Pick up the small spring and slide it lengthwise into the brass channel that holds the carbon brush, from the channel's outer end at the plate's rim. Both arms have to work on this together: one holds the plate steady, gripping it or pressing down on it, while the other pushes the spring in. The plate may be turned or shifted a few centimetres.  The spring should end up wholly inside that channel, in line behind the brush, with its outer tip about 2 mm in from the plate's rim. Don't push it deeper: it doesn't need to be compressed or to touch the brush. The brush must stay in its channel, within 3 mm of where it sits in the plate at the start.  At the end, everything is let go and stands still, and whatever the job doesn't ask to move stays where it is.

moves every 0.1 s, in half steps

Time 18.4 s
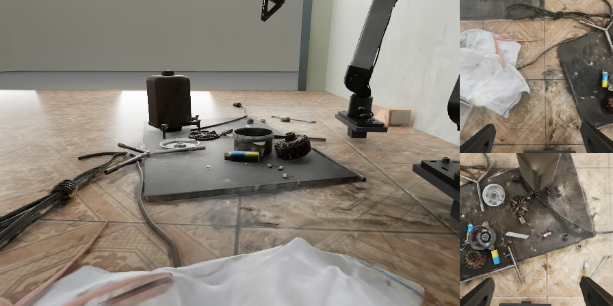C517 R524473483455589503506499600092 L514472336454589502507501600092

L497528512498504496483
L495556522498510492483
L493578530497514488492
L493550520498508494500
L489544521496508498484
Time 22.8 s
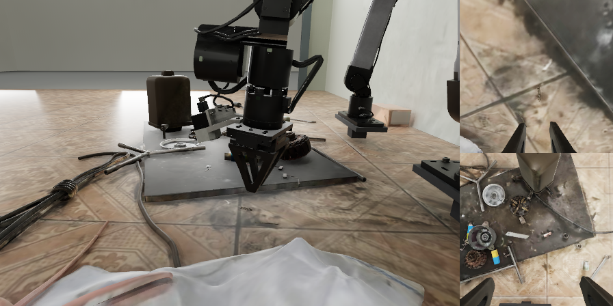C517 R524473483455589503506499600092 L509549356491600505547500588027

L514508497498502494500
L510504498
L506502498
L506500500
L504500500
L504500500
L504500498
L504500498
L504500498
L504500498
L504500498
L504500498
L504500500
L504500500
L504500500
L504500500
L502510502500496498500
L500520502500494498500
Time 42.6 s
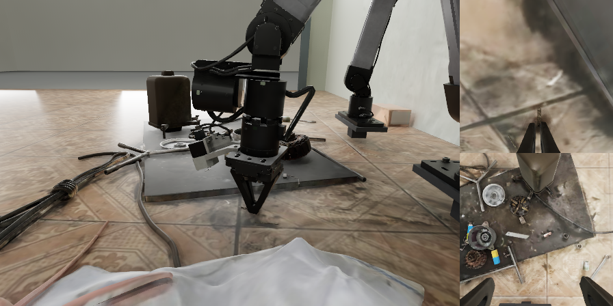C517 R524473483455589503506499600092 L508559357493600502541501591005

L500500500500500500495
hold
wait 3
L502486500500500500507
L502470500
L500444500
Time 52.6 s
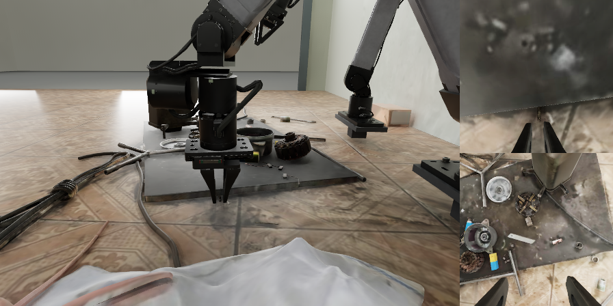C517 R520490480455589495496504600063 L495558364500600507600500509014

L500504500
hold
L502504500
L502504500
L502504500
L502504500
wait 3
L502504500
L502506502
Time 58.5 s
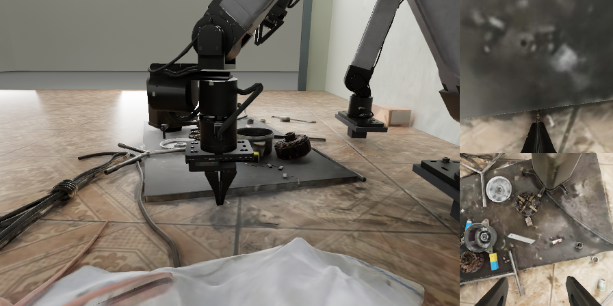C517 R520490480455589495496504600063 L495559364499600507600500509003

L496498502500500500508
L498498502500500500506
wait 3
L502498502
L502496502
L502496502
L502496502
L502496502
L502496502
L502496502
L502496502
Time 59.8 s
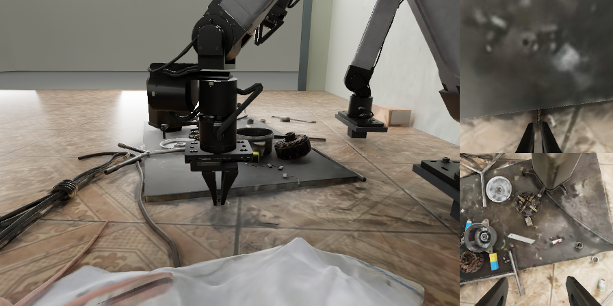C517 R520490480455589495496504600063 L495559364499600507600500509009

L498496504
L498498504
L496498504
L496498504
L496498504
L496498504
L496496504
L496498504
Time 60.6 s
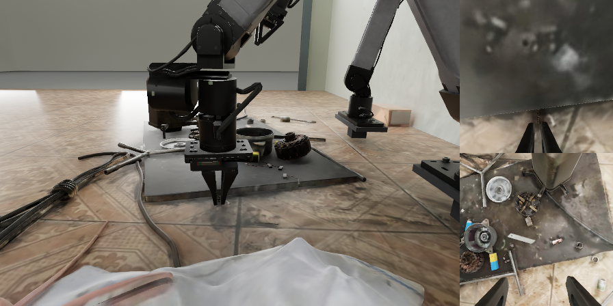C517 R520490480455589495496504600063 L495559364499600507600500509009

L498498502
hold
hold
L500498504
L500498506
L500500506
L498502504
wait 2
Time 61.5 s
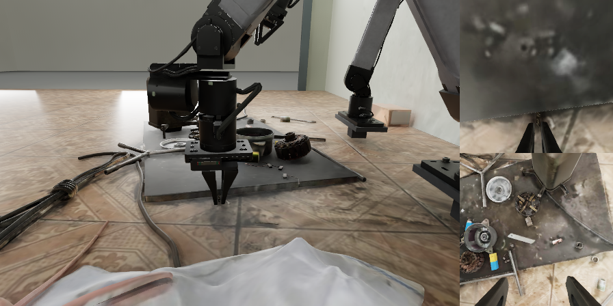C517 R520490480455589495496504600063 L495559364500600507600500508009

hold
hold
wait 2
L498500502502500502495
L498500502502500502495
L498500502502500502495
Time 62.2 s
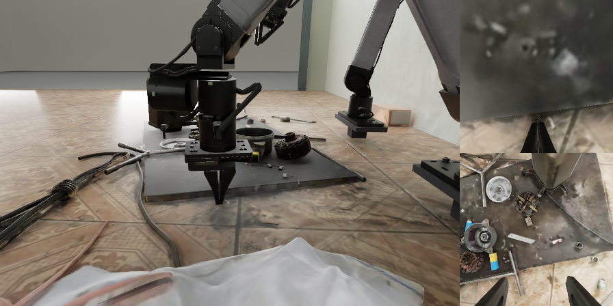C517 R520490480455589495496504600063 L495559364500600507600500509002

hold
hold
hold
L498500502500500502507
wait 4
L502486496
L504472490
L504446490
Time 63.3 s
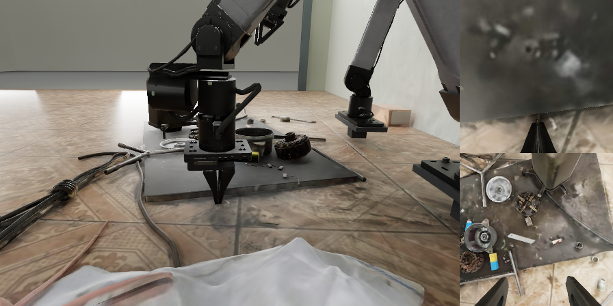C517 R520490480455589495496504600063 L495559364499600507600500509003

L504422490
L502424494
L496436494
L502458494
L506472492
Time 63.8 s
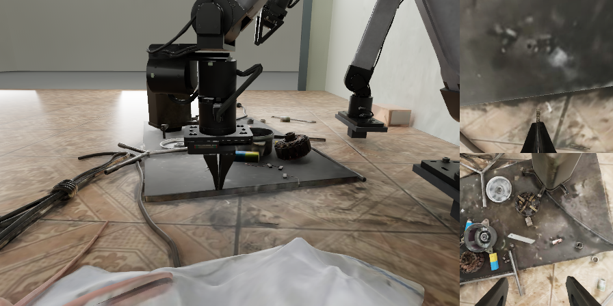C517 R520490480455589495496504600063 L495552364499600507600500509003

L502472492
L500472494
L498472494
L498472494
L498472494
L498472494
L498472494
L498472494
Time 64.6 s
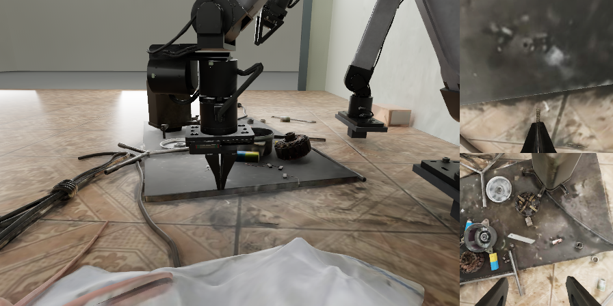C517 R520490480455589495496504600063 L496552364500600507600499509003

L496474494
L494478494
L496490496
hold
hold
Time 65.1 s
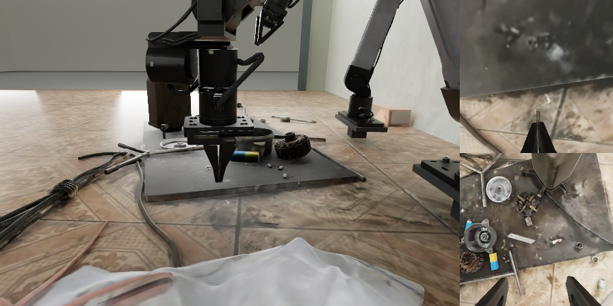C517 R520490480455589495496504600063 L495549364499600507600501509003

hold
hold
R496506498500498502460 L500492506500500498500
R492514496498496502460 L501480514502498498500
R486526493498492506460 L501464528504492496500
R475532489496490510477 L506452542506486494500
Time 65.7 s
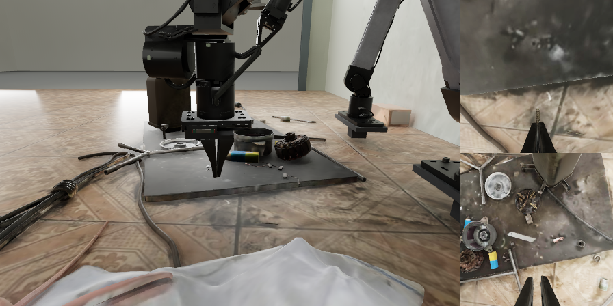C517 R521493480457590494496505600005 L494546365499600507599500510003

R465536486497486514491 L513442561510478490500
R457534486495482518500 L519438575511474487500
R457522488497484520500 L521450565509476488500
R453524488497482520500 L527458565509472486500
R451528486495482520500 L529460569511470483500
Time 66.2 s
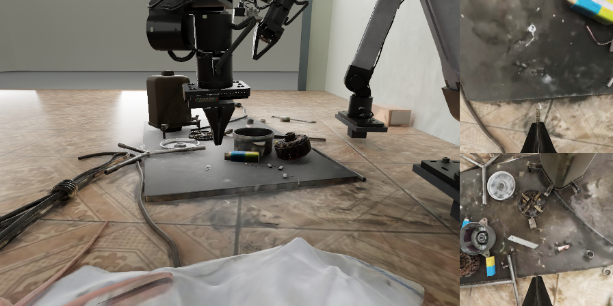C517 R517501478453588489490507599000 L494535377502599512598496521003

R453528488495482518500 L525464567509472486500
R453534486495482518500 L523464577511472485500
R449538488495480518500 L526470583511470483500
R453540488495482516500 L525478575509472484500
R450540490495482516500 L526486581509470482500
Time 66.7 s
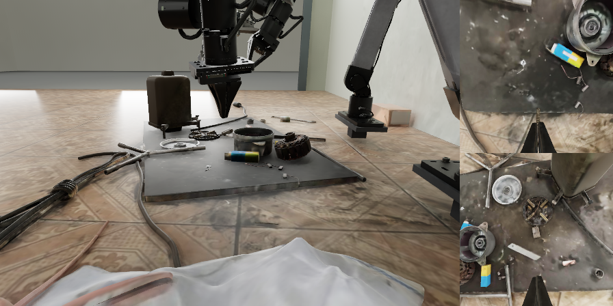C517 R513508476449584483481509598000 L497526391503598519594490533003

R449540488495480518500 L528496583509468480500
R449538488495480516500 L524502581509470480500
R451542488493480516500 L524512587509470478500
R450542490493480518500 L524520589509468476500
R456538492493482518500 L522524581507472478500
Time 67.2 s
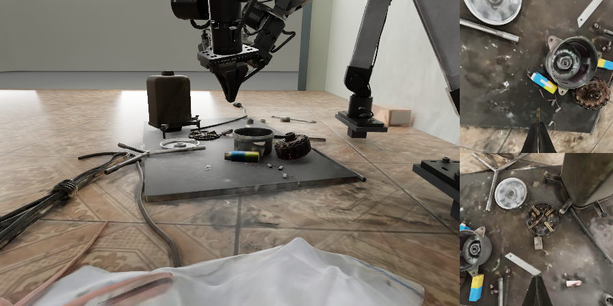C517 R507517475447581476472510596000 L500522406506596527587482545003

R456538494495482518500 L522526585507470478500
R452538496495482518500 L518530591507470480500
R456536494495482518500 L516532585507472482500
R458540496493482516500 L514538589509472482500
R458542496493482518500 L508542596511470483500
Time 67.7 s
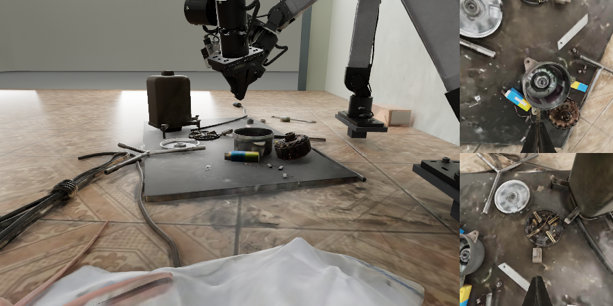C517 R501525474444577469464511593000 L505522420511594531578473556003

R458540496493482518500 L500542596511470485500
R460544494493482516500 L498552600511470487500
R458542494493480518500 L499558602513470487500
R462538496495482518500 L496558592514472489500
R464540498493482518500 L490566591514472489500
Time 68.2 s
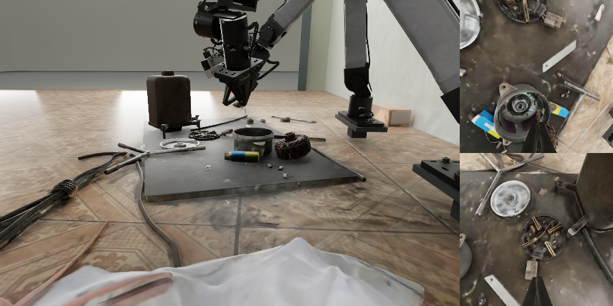C517 R495533474443573463456511589000 L508528434512592537567465566002

R462540496493482518500 L484574591516470489500
R468538495493484516500 L484570581514474491500
R468538495493482516500 L479576575512482493500
R468530497495484518500 L477574567508490498500
R468528499495484516500 L477572561508494500500
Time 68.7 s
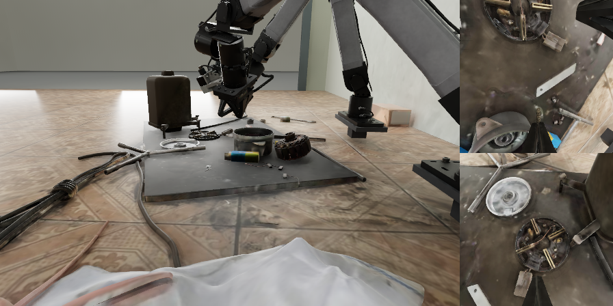C517 R492542473443570457450512586000 L505538444511590542557460571002

R468522499497488516500 L478570551506496500500
R468514499497490514500 L482564543506496500500
R468508501497492514500 L482558539506498500500
R470506501497494512500 L484554535
R474504501497494512500 L487548531
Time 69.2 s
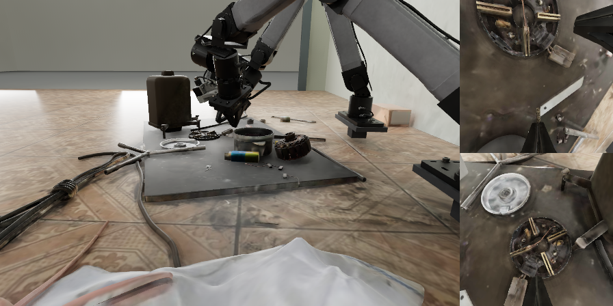C517 R490546473442568455447512584000 L502544448511590542557459572002

R476504501496494510500 L489546527
R476506501496494510500 L489546525
R476508501496494508500 L487546525
R478508499498496508500 L485550525
R478506499498496508500 L489548523
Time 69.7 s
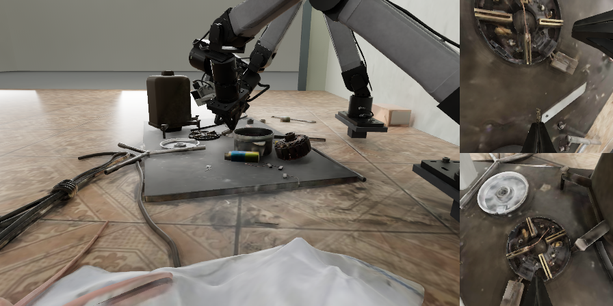C517 R489547473442568455447511584000 L501546450511590543557459571002

R480502499498496510500 L493544520
R482504499496496508500 L495540518
R484504499496496506500 L495536518
R486506497496496504500 L497532516
R486506497496496504500 L499524514
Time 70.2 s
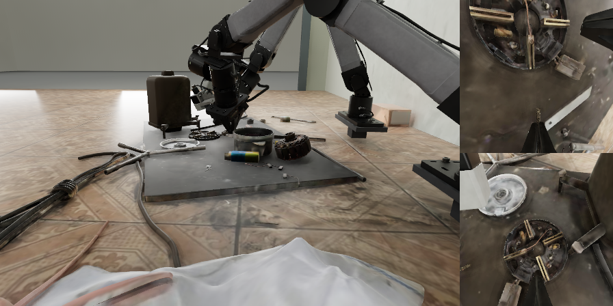C517 R488547473441567455447510584000 L501549450511590543557459571002

R486504497496496504500 L497520514
R486504497496496504500 L497520514
R486504497496496504500 L497520512
R486504497496496504500 L497520512
R486504497496496504500 L497520512
R488502497496496506500 L499520512
R492498498498496506500 L499520514
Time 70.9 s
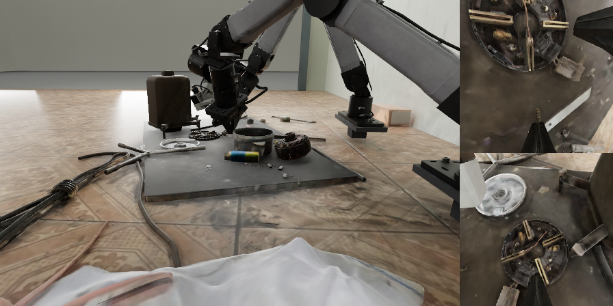C517 R487548473441566454446511584000 L500549451511589543557458571002

R494494498498496504500 L498518510
R496496498 L498518508
R496498500 L498516508
L498516506
L498516506
L498516506
L500516508
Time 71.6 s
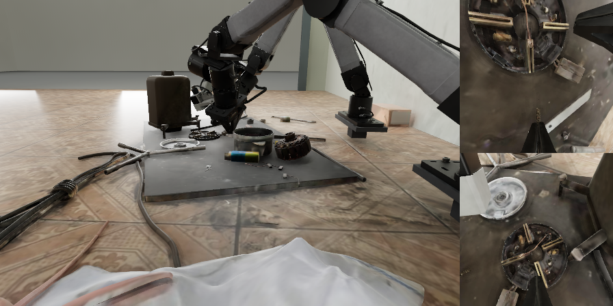C517 R487548473441565453445510583000 L500549451511589544557458571002

L500516508
L498516506
L498516506
L498516506
L500516508
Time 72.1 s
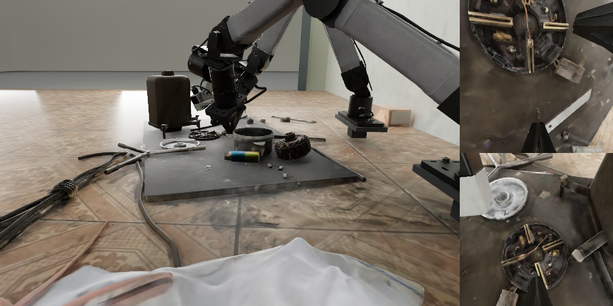C517 R486548473441565452445510583000 L500550451511589544557458571002

L498516508
L498514506
L498510504
L498508504
L500506506
R498506500 L496512508
R496512500 L490516510
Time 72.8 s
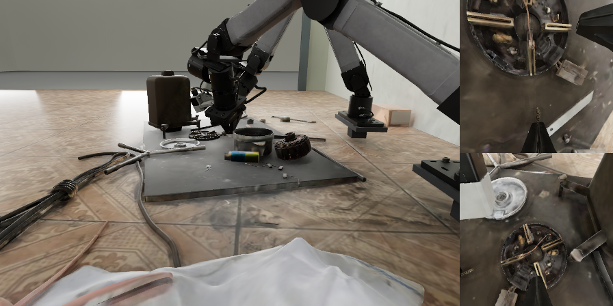C517 R486548473441565452445510583000 L500551452511589544557458571002

R496518500 L487518513
R496518500 L490522510
R494510500 L496520506
R492502500 L500520504
R490494502502500508500 L498520502
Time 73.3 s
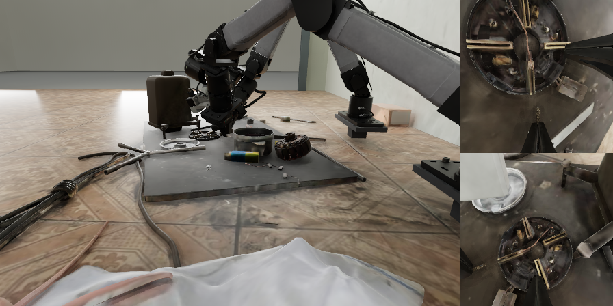C517 R487552473443566451445513583000 L496552455509588546558458570002

R488494503502500508500 L502520500496500496500
R490494500502500506500 L506520496494500494500
R492494500502500506500 L510518494494500494500
R492494500502500506500 L510514494496500494500
R492494500502502506500 L510514492496498494500
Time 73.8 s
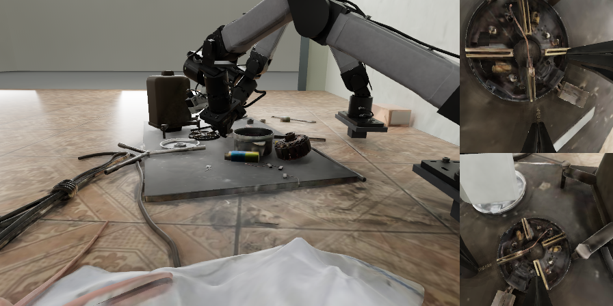C517 R487551473442566452445512583000 L496553456509588546558458570002

R492494500502500506500 L510514492496498494500
R492496500 L510514492496500494500
R494496500 L510514492496500496500
R494496500 L510514492496500494500
R494496500 L510514492496500494500
R494496500 L510514492496500494500
R494496500 L510516492494500496500
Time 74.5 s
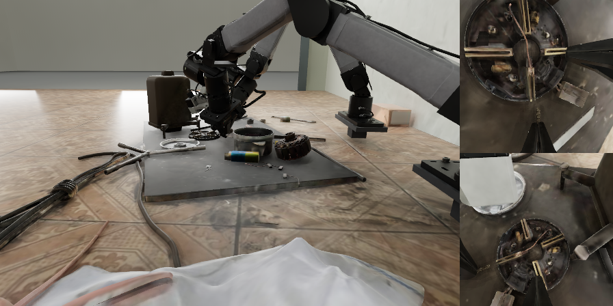C517 R486551473442566452445512583000 L496553456509588546557457570002

R494496500 L510514492496500496500
L510514492496500496500
L508514492496498496500
L510516492494498496500
L510516492494500496500
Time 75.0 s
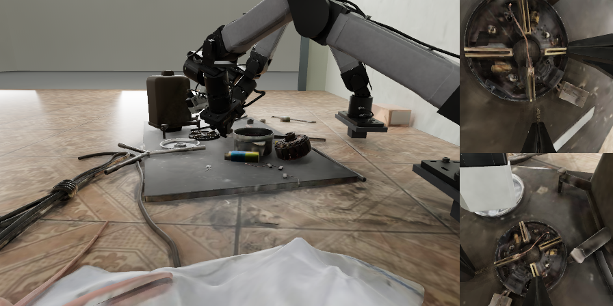C517 R485551473441565452445510583000 L496553456509588546557457570002

L510514492496500496500
L508514490496500496500
L508516492496498496500
L510516492494500496500
L510516492494500496500
L508516492496500496500
L508514492496498496500
L508516492494498496500
L510516492496500496500
R502504500 L508516492496500496500
R502506498 L506516492496500496500
R502508498 L506516492494500496500
R504510500 L504518492496500496500
R506514500 L502518492496500496500
R506516500 L502518492494500496500
R506518498 L502518492496500496500
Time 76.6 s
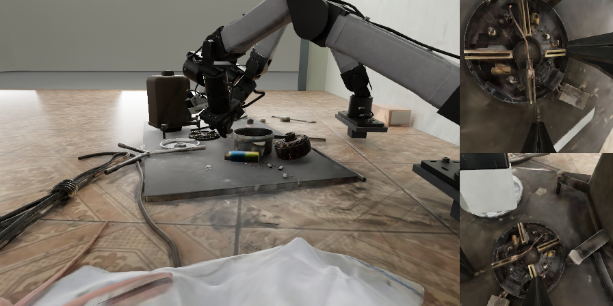C517 R485551474440564453445509583000 L495553456509588546557457570002

R506518498 L502518490496500496500
R506514498 L501518488494500496500
R506512498 L500518490494500496500
R506510498 L500518490494500496500
R508510498 L501518486494500494500
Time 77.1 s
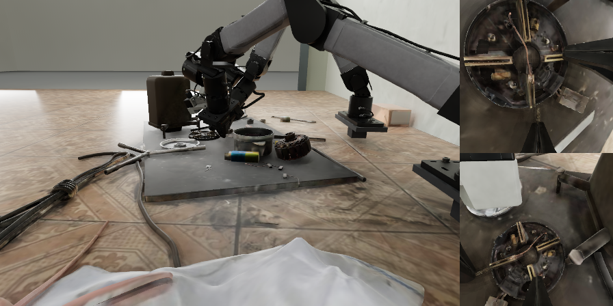C517 R485552474440564453445509583000 L495553457509588546557457570002

R508512498 L503518486494500494500
R508510498 L503516486496500496500
R506510498 L503516486496500496500
R508510498 L503516486496500496500
R508510498 L503516486496500496500
R508510498 L503516486496500496500
R508510498 L503516486496500496500
R508510498 L503516486
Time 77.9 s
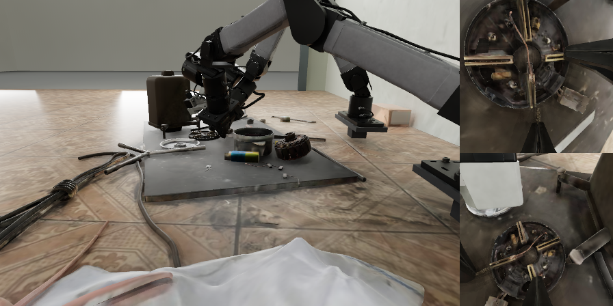C517 R485552474440564453445509583000 L495553457510588546557457570002

R508510498 L503516486
R506510498 L505516488
R508510498 L508514490
R508510498 L506508496
R506510498 L504504498
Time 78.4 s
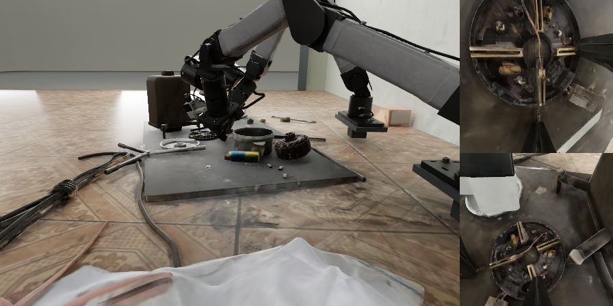C517 R485552474439564453444509583000 L495555455511589545556457571002

R508510498
R508510500
R508510500
R506510498
R508510498
R508510498
R508510498
R508510498
R508510498
R508510498
R506510498 L502498502
R506510498 L502496502
R506510498 L502496504
R508512498 L502494506
R508512500 L502494506502500498500
R508512500 L500496506
R508512500 L500496506
R508512500 L498496506
R508512500 L498498508
R508512500 L496498508500500500500
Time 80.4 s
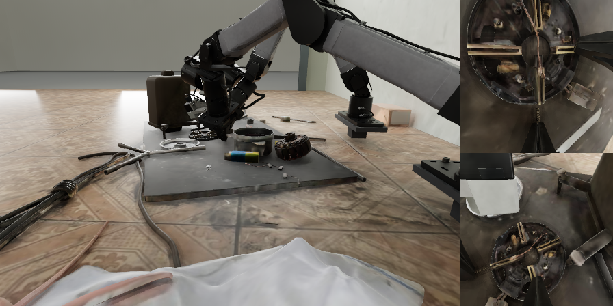C517 R485552473439563452444509583000 L495555455512589545556457571002

R508512500500502494500 L496498508
R508514500500502494500 L496498510
R508512500 L496498508
R508512500500502494500 L496500508
R508512500500502494500 L496498508
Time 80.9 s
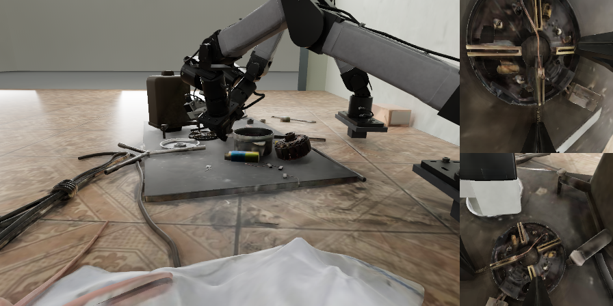C517 R485552473439563452444508582000 L495555455512589544556457571002

R508512500500502494500 L496498508
R508512502500502494500 L496498508
R508512500500502494500 L496498508
R508512500500502494500 L496498508
R508512500500502494500 L496498506
R508512502500502494500 L496500504
R508512502500502494500 L498500504
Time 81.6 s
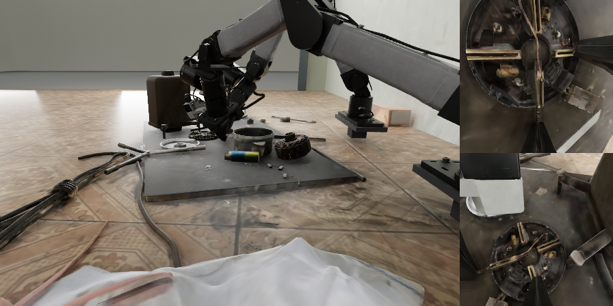C517 R485552473439563452444508582000 L495555455512589544556457571002

R508512502500502494500 L498500504
R508512500500502494500
R508512500500502494500
R508512500500502494500 L496498502
R508512500500502494500
R508512502500502494500 L496500500
R508512502500502494500 L498502502
R508512502500502494500 L496502502
R508512500500502494500 L496502502
